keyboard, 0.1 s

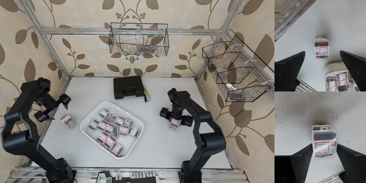R 236 732 343, 11 99 -11, 87 -15 -47, 47. L -470 662 375, 2 100 1, 61 -2 79, 79. Camera 791, 0 77 64, 100 0 0

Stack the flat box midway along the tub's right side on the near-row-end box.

R> f2 w1 x7 L> x1
